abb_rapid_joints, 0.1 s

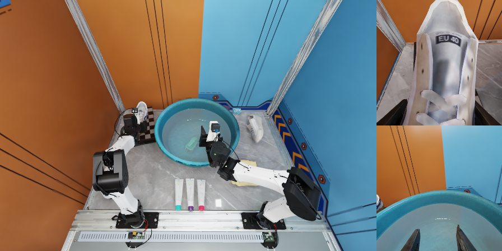R joints 53 86 51 39 46 5, 356 -32 284, 99 12 3, 12 -99 -11, 45. L joints 7 98 64 7 0 6, 502 373 149, 85 12 -51, 8 -99 -11, 74. Camera -124 57 882, 64 1 -77, 1 -100 0
T_ROB_R: MoveAbsJ [53.1,86.3,51.3,38.7,45.9,4.6], vmax, fine, tool0;
T_ROB_R: g_MoveTo 45.3;
T_ROB_L: MoveAbsJ [7.2,98.0,63.6,6.8,-0.4,5.9], vmax, fine, tool0;
T_ROB_L: g_MoveTo 74.3;

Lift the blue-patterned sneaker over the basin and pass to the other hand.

T_ROB_R: MoveAbsJ [53.1,84.0,53.1,32.4,45.9,5.1], vmax, fine, tool0;
T_ROB_R: g_MoveTo 46.1;
T_ROB_L: MoveAbsJ [7.4,94.2,64.5,7.7,1.7,9.0], vmax, fine, tool0;
T_ROB_L: g_MoveTo 33.5;
